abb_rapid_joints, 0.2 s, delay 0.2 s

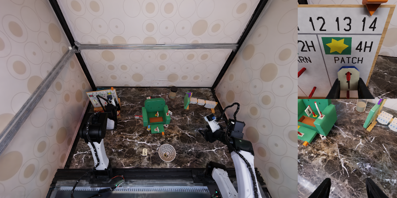R joints -17 42 41 -50 -30 -33, 222 -281 177, 66 34 -67, 47 -88 1, 55. L joints -1 114 42 64 -10 -2, 497 334 118, 98 18 -12, 18 -98 1, 29. Camera -123 63 884, 64 -1 -77, -1 -100 1
T_ROB_R: MoveAbsJ [-16.6,41.9,41.0,-50.0,-29.6,-33.2], vmax, fine, tool0;
T_ROB_R: g_MoveTo 55.2;
T_ROB_L: MoveAbsJ [-0.9,113.7,42.3,64.1,-10.3,-1.7], vmax, fine, tool0;
T_ROB_L: g_MoveTo 28.9;

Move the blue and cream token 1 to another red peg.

T_ROB_R: g_MoveTo 55.0;
T_ROB_L: MoveAbsJ [1.1,106.3,33.5,64.7,-6.0,-0.7], vmax, fine, tool0;
T_ROB_L: g_MoveTo 0.0;
